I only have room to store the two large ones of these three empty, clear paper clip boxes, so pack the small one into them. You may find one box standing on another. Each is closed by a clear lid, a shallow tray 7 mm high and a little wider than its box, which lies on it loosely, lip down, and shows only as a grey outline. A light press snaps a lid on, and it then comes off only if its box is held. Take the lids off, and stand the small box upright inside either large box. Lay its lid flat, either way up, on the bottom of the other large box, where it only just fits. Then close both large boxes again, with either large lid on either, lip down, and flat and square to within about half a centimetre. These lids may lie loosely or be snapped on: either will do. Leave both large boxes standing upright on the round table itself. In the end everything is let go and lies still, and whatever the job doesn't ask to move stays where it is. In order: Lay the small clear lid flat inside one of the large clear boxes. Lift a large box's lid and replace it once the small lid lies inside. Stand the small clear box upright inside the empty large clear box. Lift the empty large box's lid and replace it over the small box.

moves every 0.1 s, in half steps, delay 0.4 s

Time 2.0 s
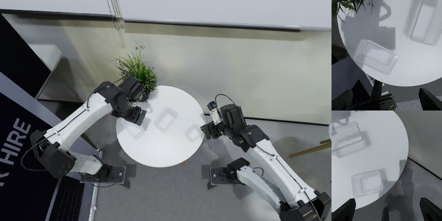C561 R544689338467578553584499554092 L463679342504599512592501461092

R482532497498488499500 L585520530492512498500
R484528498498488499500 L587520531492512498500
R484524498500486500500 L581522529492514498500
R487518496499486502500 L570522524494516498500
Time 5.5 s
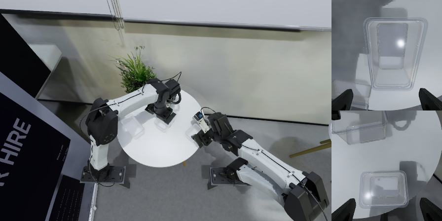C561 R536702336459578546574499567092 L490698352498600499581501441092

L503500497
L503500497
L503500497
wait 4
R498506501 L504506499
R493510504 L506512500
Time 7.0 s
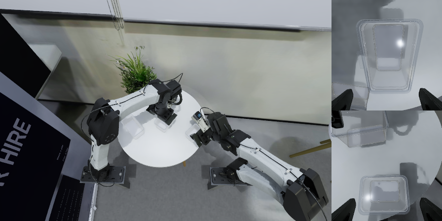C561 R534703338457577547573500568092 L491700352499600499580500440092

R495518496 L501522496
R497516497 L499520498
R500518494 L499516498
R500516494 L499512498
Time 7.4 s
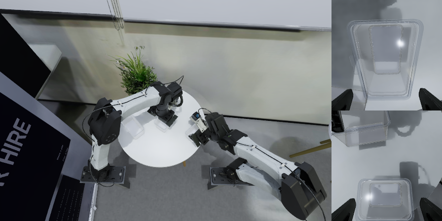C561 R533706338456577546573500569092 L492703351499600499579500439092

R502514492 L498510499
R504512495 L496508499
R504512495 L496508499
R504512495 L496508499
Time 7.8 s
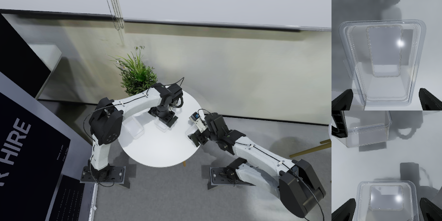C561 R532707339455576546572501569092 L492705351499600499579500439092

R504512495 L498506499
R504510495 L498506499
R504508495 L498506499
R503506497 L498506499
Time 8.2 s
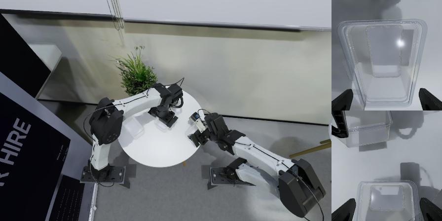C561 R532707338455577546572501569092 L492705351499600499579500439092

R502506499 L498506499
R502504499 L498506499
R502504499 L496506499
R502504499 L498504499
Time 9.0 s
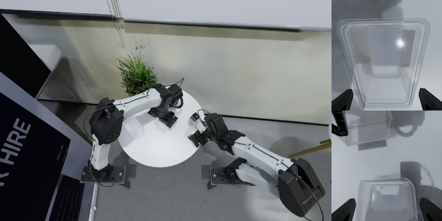C561 R533708338455577545572502569092 L492706351499600499580500440092

hold
hold
hold
R500500500500502500486 L498500499501500498474
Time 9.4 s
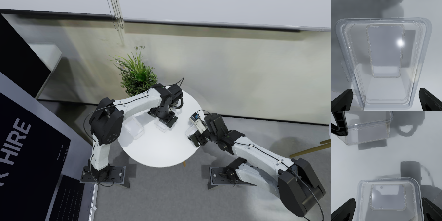C561 R533708338455577545572502569092 L492706351499600499580500440092

R500500500500500500486 L498500499501500498474
R500500500500500500493 L498498499500500500488
R500500500500500500495 L498494499500500500492
R500500500500500500495 L498494499500500500492
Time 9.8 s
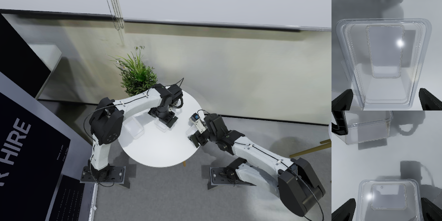C561 R533708338456578545572502569085 L492706351499600499580500440079

R500498500500500500495 L498494499500500500492
R496474505506500502505 L503476503503500497490
R493448510509500505500 L506456508505500495490
R482426518504498501500 L498422506506500493490
R472408527501498498500 L488392505509498490490
R451400542497496495500 L471394498512498489490
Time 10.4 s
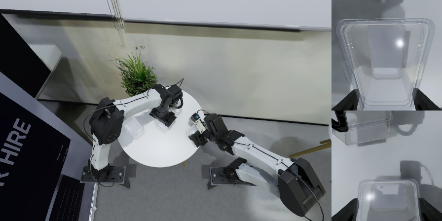C561 R533709337456578545573502569083 L492707351499600499580500440075

R441410548493494490500 L455404489512498487490
R434416550491494487500 L438422478509498490490
R428430555491494487500 L423454470505498495490
R423442559491494487500 L424472468
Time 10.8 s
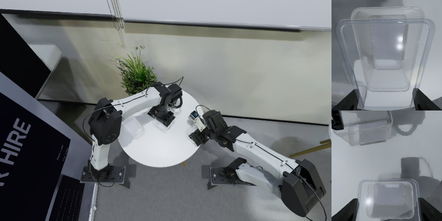C561 R530699338461584538571502570083 L489697348498600498580500440075

R422454561490494485500 L426480467505502497490
R421464559490494483500 L428480469506502493490
R417466560492494483500 L426480469508502494490
R424470557494494486500 L430480470508504494490
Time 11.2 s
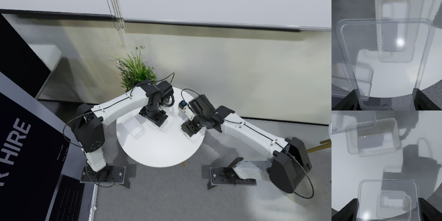C561 R520692344468591527568502573083 L479692342498600498582500442075

R431480551495494488500 L430482468505504495490
R442490544494494490500 L428486467505504495490
R448494535496494493500 L432488468505504497490
R456504529499492496500 L445488474505504497490
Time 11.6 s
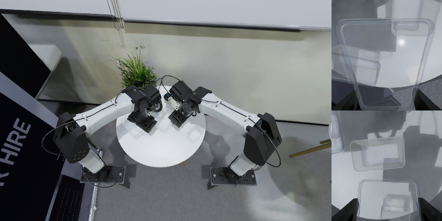C561 R509690351481597516565501576083 L467691336499600498582500443075

R462512523501490498500 L456490479505504497490
R471518515501490498500 L479502488502506499490
R478518511501490498500 L495512495500508500490
R485508510502492501500 L502512499500506500490
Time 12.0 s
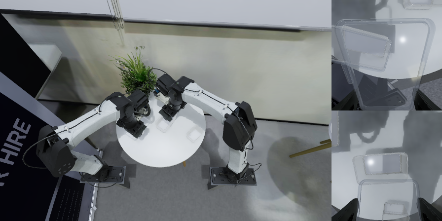C561 R501691356488599510564500577083 L457691330500600499582500443075

R487502511503494503500 L507514504
R489498509503494503500 L507514504
R492502508504494501500 L508516502
R495504505502494501500 L506514500
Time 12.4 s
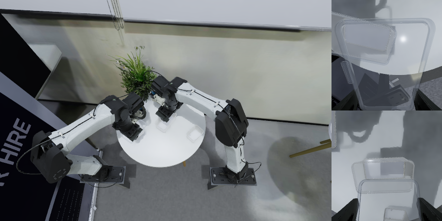C561 R499696356491599507562501579083 L454692329500600499582500442075

R495508505 L507514498499504502490
R498512501 L506512500
R498516499499494498500 L508512500
R501512498499494498500 L506508502
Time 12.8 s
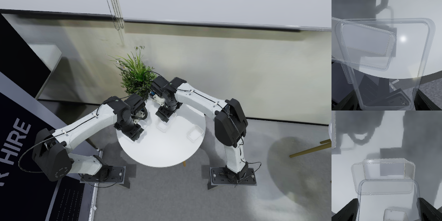C561 R499696356490599507561500579083 L456695329500600499581500442075

R498508501
R498506501
R498506501
R498506501
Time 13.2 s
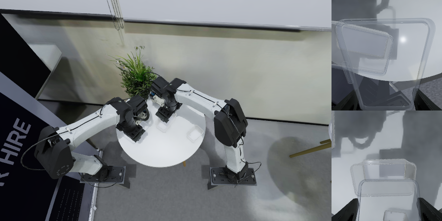C561 R499697356490599507561500580083 L457698329499600498580500440075

R498506501
R499506502
R499506502
R499506502
R499506502
R499506502
R499506502
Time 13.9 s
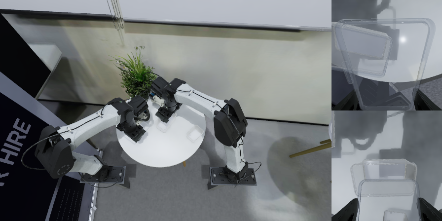C561 R499697356490599507560500580083 L457698329499600498580500440075

R499506502
R499504502
hold
hold
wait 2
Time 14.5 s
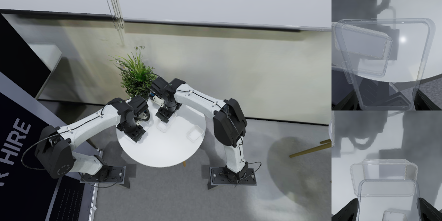C561 R499698356491599507559500581083 L457698329499600498580500440075

hold
hold
R496504501
R494510500
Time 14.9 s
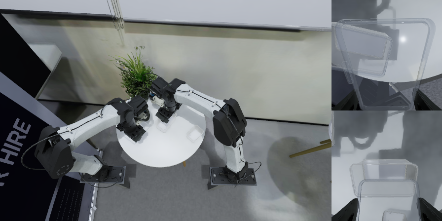C561 R499698356491599507559500581083 L457698329499600498580500440075

R490520499
R488528497
R489534495
R491534493
R495532496
R499530498
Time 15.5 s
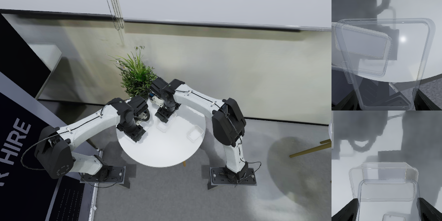C561 R497700357490599508558500581083 L457698329499600499580500440075

R499532498
R499532498
R501522496
R501520496
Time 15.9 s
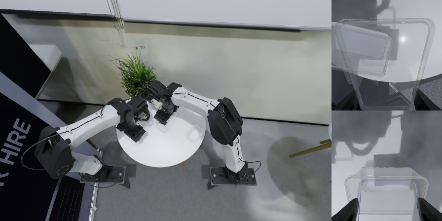C561 R496706357490599507558500582083 L457698329499600499580500440075

R499518496
R499520496
R501516496
R501514496
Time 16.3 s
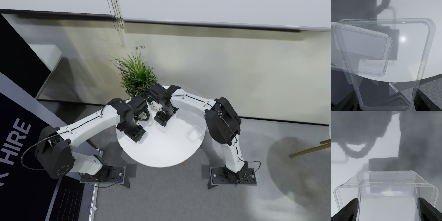C561 R495710357490599507558500582083 L457698329499600499580500440075

R501516496
R501514496
R502514494
R501510496
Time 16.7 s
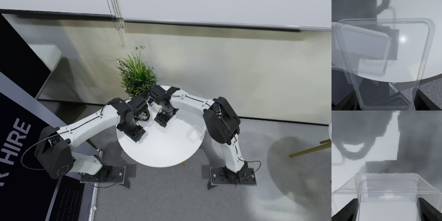C561 R495712357490599507558500582083 L457698329499600499580500440075

R501506496
R501504496
R501504496
R501504496
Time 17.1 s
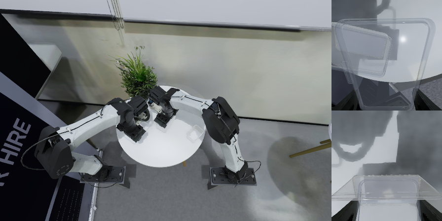C561 R495714357490599507557500582083 L457698329499600499580500440075

hold
hold
hold
R499502498498502499514
R500500500
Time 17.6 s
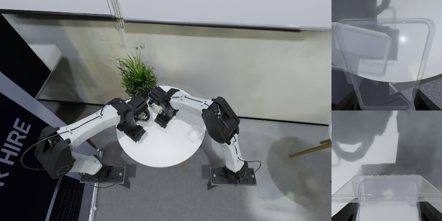C561 R495715357490599507558500582083 L457698329499600499580500440075

hold
hold
hold
hold
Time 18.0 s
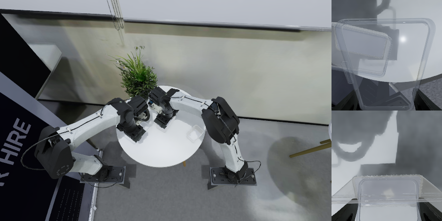C561 R495715356490599507558500581086 L457698329499600499580500440075

hold
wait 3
R492482506501500502500
R486466513503500505500
R486438513507502506500
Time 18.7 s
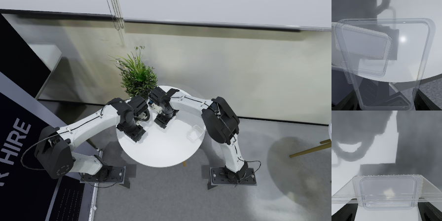C561 R495715356491599507559500581086 L457698329499600499580500440075

R486414513508500508496
R487410511509500511495
R496398515511502513500
R508386517511504512500
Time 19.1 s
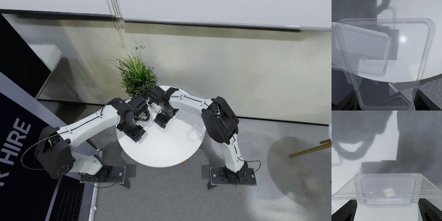C561 R495712357492600506559500581091 L457698329499600499580500440075

R509384519513504514500
R529394521516506517506
R558410516516506517506
R566430508511506512500
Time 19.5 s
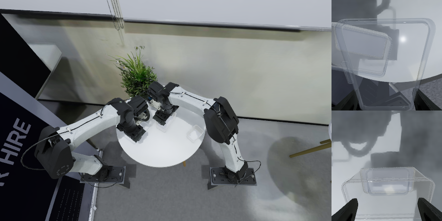C561 R496704356494600503559501581086 L457698329499600499580500440075

R574450504511504512500
R579468501511500512500
R582476498511500512500
R583472501511500513500 L510488509501500498490
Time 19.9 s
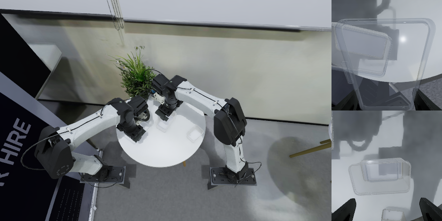C561 R502693359490599509563500578091 L457698329499600499580500440075

R582472498513498514500 L518478516503500497490
R576476496511498513500 L527470522
R578478495511496513500 L546462536
R578480497513496514500 L558462543
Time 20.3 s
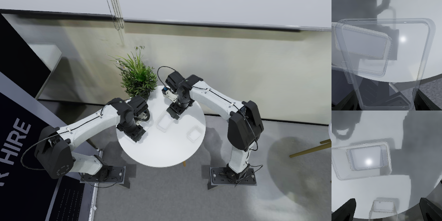C561 R515692359488598512566499575091 L457698329499600499580500440075

R574480496513496512500 L560466544
R574478496513496512500 L564476545
R576480496513496512500 L569484549
R574482496513496512500 L567490548
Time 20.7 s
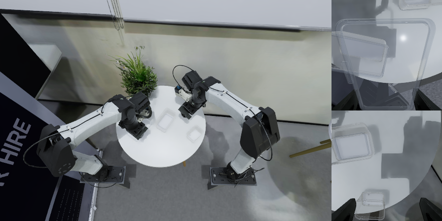C561 R530692360484597516569499572091 L463693333501600500580500439075

R572482495515494513500 L567494548501498498490
R572484495515494513500 L567494548
R568484496515494513500 L564494545
R568484496516492511500 L559502540
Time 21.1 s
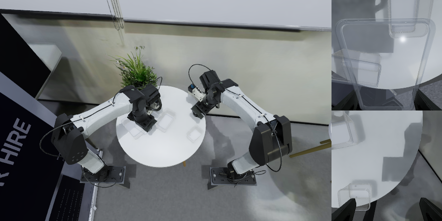C561 R543691361482596520572499569091 L473690340501600501579500439075

R570484495516492511500 L554510536
R559484496516492511500 L546512528
R543484495514492508500 L534524518
R528486496514494508500 L528532512498498501490
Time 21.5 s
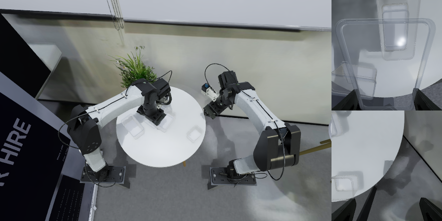C561 R557691361479595524575500567091 L483689347502600501580499439075

R507496496512494508500 L523536508497498503490
R490506499509496505500 L517538505
R484504498507494504500 L512528503
R486508498505498504500 L506522502
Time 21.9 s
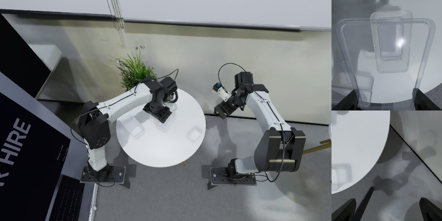C561 R567691362476593527576500565091 L488692350502600501580499439075

R486514498 L500524500495500505490
R487518496501500504500 L501524498495500505490
R488518497 L501526498494500507490
R488518497 L501524498495500505490
